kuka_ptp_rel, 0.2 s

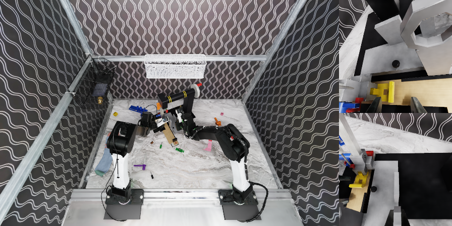R joints 36 122 71 20 8 6, 473 7 76, 77 38 -51, 43 -90 -1, 6. L joints -13 119 60 21 27 50, 473 118 40, 59 -59 -55, -81 -40 -43, 36. Camera -125 62 900, 63 0 -78, 0 -100 0

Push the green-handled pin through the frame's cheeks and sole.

R: PTP_REL {A1 0.08, A2 0.08, A3 0.13, A4 -0.06, A5 0.07, A6 0.04}
R: GRIP(0.0)
L: PTP_REL {A1 -3.19, A2 -5.13, A3 -5.22, A4 0.14, A5 -6.70, A6 -9.09}
L: GRIP(35.9)
